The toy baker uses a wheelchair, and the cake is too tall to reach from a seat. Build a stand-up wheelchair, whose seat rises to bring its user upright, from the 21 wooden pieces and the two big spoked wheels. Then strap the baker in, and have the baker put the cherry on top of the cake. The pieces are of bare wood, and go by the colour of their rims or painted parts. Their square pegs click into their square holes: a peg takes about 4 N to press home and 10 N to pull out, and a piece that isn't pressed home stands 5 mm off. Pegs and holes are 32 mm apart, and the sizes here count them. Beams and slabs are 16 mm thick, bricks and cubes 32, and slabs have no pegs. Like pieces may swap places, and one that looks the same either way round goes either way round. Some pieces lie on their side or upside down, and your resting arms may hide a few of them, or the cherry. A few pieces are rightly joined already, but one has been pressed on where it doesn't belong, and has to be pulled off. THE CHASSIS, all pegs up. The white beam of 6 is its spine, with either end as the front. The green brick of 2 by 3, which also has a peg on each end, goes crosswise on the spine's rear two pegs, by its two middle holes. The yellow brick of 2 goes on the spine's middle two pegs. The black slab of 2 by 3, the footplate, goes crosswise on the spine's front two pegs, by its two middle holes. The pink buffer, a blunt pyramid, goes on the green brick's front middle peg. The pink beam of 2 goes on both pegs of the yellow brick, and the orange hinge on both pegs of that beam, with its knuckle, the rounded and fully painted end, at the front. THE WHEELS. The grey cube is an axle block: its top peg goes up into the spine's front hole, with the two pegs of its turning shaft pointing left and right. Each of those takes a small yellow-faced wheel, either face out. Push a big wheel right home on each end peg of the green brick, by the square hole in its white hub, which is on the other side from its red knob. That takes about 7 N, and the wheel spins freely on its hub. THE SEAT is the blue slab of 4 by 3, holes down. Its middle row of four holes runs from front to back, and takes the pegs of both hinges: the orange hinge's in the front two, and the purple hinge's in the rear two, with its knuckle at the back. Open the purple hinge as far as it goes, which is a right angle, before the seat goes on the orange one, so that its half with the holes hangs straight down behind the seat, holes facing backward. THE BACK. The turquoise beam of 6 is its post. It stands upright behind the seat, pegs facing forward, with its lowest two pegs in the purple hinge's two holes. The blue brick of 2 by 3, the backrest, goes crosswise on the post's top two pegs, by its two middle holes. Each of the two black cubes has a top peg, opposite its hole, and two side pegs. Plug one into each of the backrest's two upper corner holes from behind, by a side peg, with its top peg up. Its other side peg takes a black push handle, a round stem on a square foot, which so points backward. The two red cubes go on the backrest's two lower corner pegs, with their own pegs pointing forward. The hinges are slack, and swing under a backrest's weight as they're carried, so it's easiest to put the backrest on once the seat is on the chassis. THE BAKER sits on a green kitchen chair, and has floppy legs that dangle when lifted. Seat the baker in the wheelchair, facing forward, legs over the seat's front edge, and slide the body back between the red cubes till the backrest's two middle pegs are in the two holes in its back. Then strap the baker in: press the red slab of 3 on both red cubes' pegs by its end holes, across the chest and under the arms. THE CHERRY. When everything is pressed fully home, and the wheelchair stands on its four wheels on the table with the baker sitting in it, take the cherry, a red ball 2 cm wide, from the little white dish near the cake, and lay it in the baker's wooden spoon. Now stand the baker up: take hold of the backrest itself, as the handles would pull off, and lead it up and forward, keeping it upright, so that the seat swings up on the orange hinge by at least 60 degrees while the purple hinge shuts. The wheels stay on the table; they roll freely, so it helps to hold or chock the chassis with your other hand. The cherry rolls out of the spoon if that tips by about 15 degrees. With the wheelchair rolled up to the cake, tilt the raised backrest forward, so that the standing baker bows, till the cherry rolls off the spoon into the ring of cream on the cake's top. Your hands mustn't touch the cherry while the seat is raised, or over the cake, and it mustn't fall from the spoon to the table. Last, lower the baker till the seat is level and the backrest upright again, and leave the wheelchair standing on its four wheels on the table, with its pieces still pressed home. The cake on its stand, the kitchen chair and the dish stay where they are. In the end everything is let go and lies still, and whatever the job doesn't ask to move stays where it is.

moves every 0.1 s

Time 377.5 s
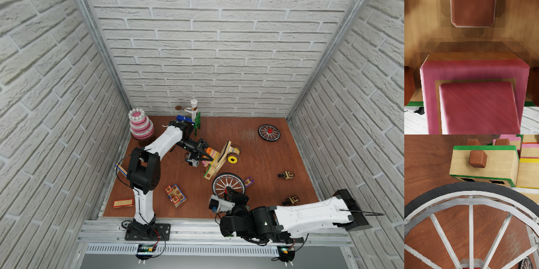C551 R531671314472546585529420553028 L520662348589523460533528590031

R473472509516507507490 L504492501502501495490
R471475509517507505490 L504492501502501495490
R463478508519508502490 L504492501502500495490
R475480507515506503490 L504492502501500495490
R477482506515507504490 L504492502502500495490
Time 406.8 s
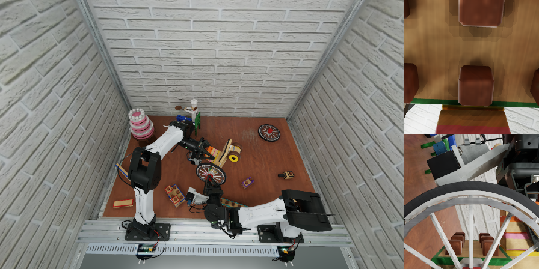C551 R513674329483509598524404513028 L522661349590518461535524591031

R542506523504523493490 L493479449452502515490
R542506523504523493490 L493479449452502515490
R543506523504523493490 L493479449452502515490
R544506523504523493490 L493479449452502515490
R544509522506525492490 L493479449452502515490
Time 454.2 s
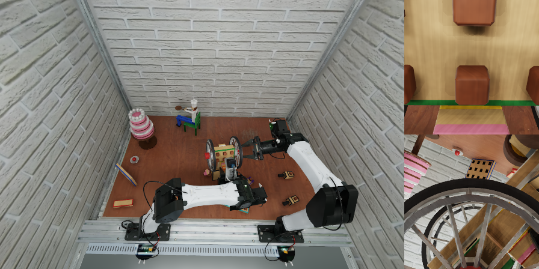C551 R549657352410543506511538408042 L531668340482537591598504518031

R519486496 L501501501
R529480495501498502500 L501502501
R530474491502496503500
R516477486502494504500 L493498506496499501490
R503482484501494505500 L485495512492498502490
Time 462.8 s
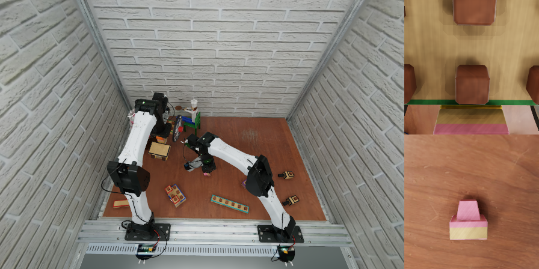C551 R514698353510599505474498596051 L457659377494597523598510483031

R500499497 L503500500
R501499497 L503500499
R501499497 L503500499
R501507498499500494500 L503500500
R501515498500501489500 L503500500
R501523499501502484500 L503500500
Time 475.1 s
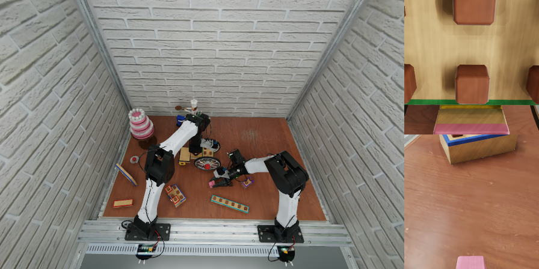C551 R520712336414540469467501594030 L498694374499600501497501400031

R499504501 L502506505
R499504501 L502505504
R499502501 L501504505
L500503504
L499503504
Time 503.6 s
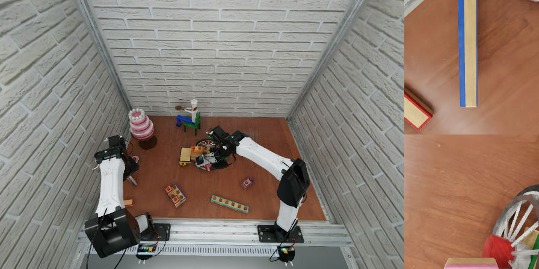C551 R516682349462593499471489595030 L418680335480597515564501577041

R503457521496516492490
R501472529490519497490
R500491532489519500490
R502502529489517502490
R500506520491513503490
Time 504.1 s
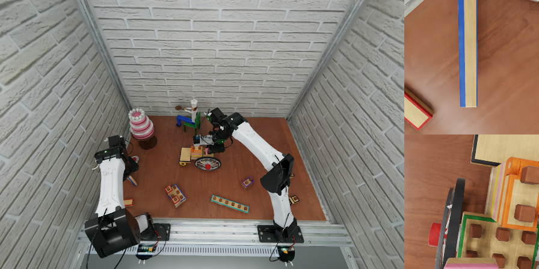C551 R514672364463593503490493599030 L418680335480597515564501577041

R495503514493509504490
R494499509495507505490
R494499507496505505490
R495501506496505504490
R495502508497505504490
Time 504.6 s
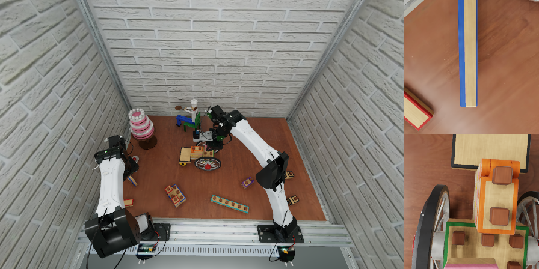C551 R513674369460592502498497600030 L418680335480597515564501577041

R496503508497504504490
R496502507497504504490
R494501509498504505490
R493500509499504505490
R494500508499503504490
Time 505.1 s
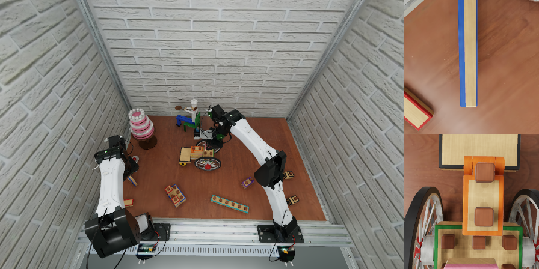C551 R513676372459591502502499600030 L418680335480597515564501577041

R494498506500502504490
R495497504500501504490
R496497501499501503490
R496497500499501503490
R496498500
R496498500
R496498500
R496498500
R496498500
R496498500
R496498500
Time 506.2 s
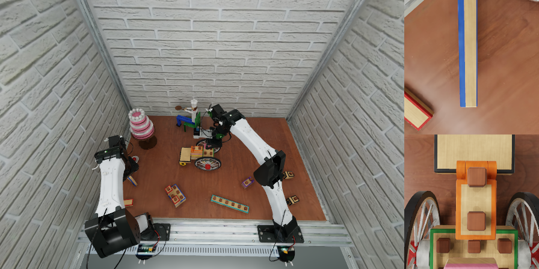C551 R512676373457590502503499600030 L418680335480597515564501577041

R497499501
R498499501
R498499501
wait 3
R502502502
R504505504499501501490
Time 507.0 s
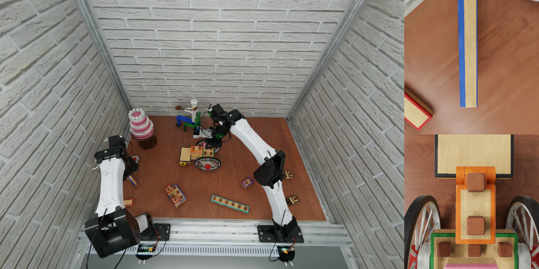C551 R512675373455590502503500600030 L418680335480597515564501577041

R504505504
R504505502
R500507499
R498513497
R498516497
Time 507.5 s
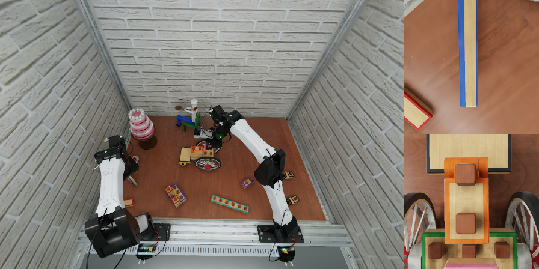C551 R513680374456590500505502600030 L418680335480597515564501577041

R498512498
R497505500503500502490
R497500500504500502490
R497494500504500502490
R497490499505500503490
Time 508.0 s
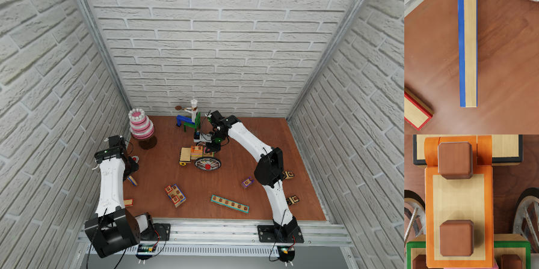C551 R512688375457590499505504600030 L418680335480597515564501577041

R498491498504500502490
R498494496503499502490
R499492497503499501490
R500492496503499501490
R501492495
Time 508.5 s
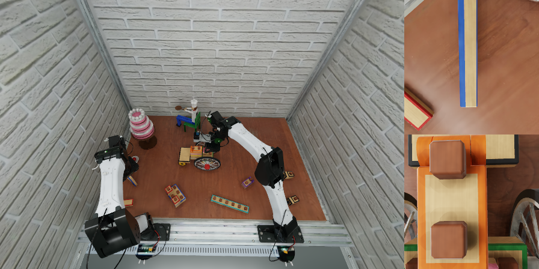C551 R511689375455589500505503600030 L418680335480597515564501577041

R501492495
R501492495
R501492495
R501492495
R501492495
R502492495
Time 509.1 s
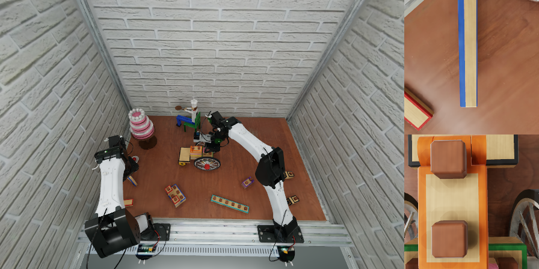C551 R511689375455589500505503600030 L418680335480597515564501577041

R502492496
R501492496
R501492497
R501492498
R501492498
R501492498
R501492498
R501492498
R501492498
R501493498
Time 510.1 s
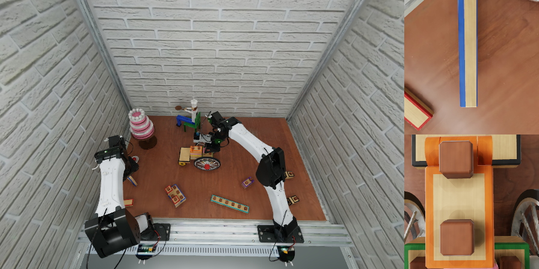C551 R511688375455589501505502600030 L418680335480597515564501577041

R501494498
R501497499
R502501499
R502502499
R502502499
R501502499
R502502499
R499504498
R496505497
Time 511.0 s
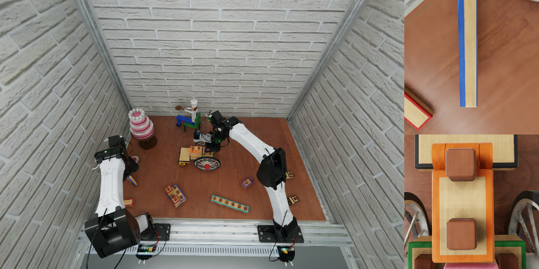C551 R511687374455589502505500600030 L418680335480597515564501577041

R497505497
R497504499
R499503501
R499502502
R499502502
R499502502
R499502502
R499502502
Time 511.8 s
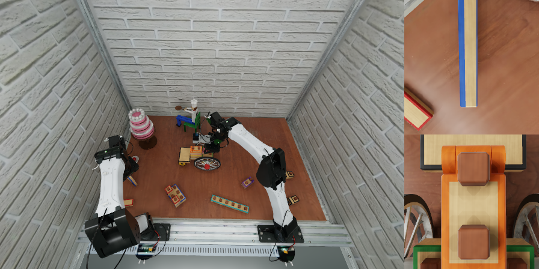C551 R510687373455589501504501600030 L418680335480597515564501577041

R499502502
R500502502
R500502501
R500502501
R500502501
hold
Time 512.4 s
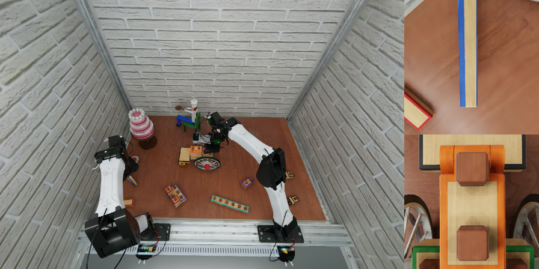C551 R510688373455589501504501600030 L418680335480597515564501577041

hold
R499499501
R499497501
R502490500
R506484500
R506484500
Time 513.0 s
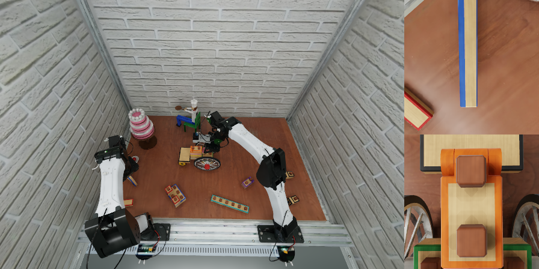C551 R510686373455589502505501600030 L418680335480597515564501577041

R505487500
R504494500
R502498501
R502499502
R501502502
R499504502
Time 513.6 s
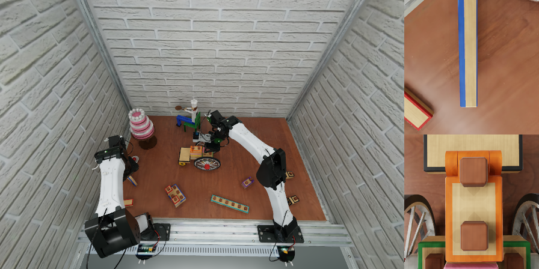C551 R511685373455589501505501600030 L418680335480597515564501577041

R499505502
R500505502
R500504501
R500502501
hold
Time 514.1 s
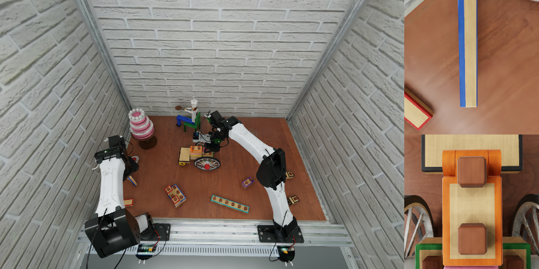C551 R510686373455589502505501600030 L418680335480597515564501577041

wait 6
R499502501
R498504501
R498504501
R498504501
R499504501
R499504501
R499504500
R499504500
R499504500
R499504500
R499504500
R499504500
R499504500
R499504500
R499504500
R499504500
R499504500
R500504500
R500504500
R500504500
R500504500
R500504500
R500504500
R500504500
R500503500
hold
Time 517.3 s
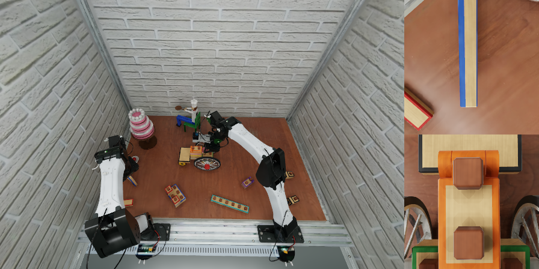C551 R510687374455589502505501600030 L418680335480597515564501577041

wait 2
R499502500
R498504500
R498504499
R498503499
R499504498
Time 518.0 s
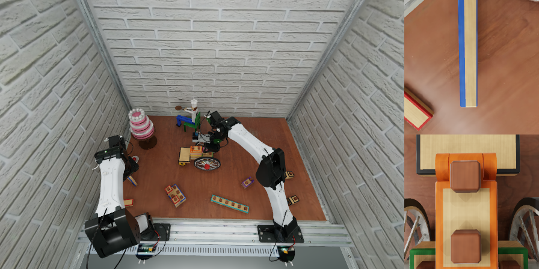C551 R510687374455589502505500600030 L418680335480597515564501577041

R500503498
R500503498
R500503498
R500503498
R500503498
R500503498
R500502498
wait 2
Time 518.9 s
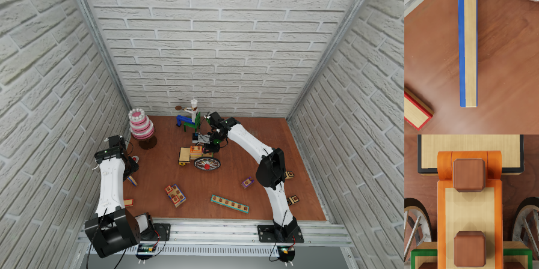C551 R510688374455589502505501600030 L418680335480597515564501577041

hold
R500501500
R500502500
R500502500
R500502500
hold
R500501500
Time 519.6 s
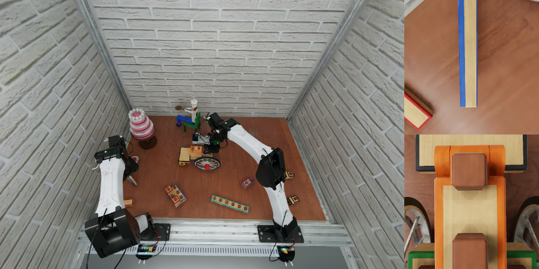C551 R510689374455589501505501600030 L418680335480597515564501577040

R500501499
R501502499
R501501499
R502500498
R503499498
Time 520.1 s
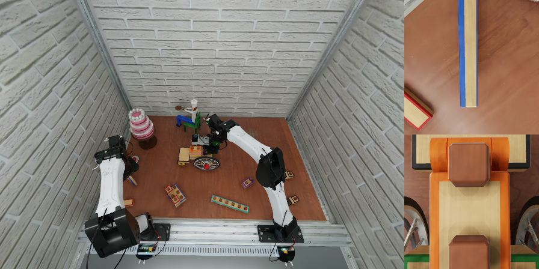C551 R509691374454589501504501600030 L418680335480597515564501577040

R505497498
R505497498
R505497498
R505497498
R505497498
R505497498
R505497498
R505497498
R505497498
